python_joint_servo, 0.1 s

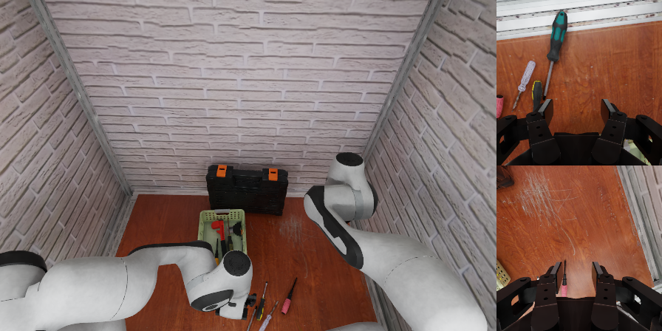R joints -30 -32 -15 -144 -11 112 -17, 383 -337 335, 0 -5 -100, -39 -92 5, 36. L joints -2 -20 1 -160 2 138 77, 160 -15 176, 0 4 -100, 12 99 4, 57. Camera -121 -52 1157, 69 0 -73, 2 -100 1
right.servo_j([-0.530, -0.555, -0.256, -2.505, -0.196, 1.959, -0.295])
right.gripper.move(0.036)
left.servo_j([-0.038, -0.354, 0.013, -2.796, 0.036, 2.407, 1.338])
left.gripper.move(0.057)

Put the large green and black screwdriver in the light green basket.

right.servo_j([-0.561, -0.542, -0.333, -2.420, -0.201, 1.898, -0.396])
left.servo_j([-0.118, -0.338, -0.047, -2.835, -0.016, 2.465, 1.302])
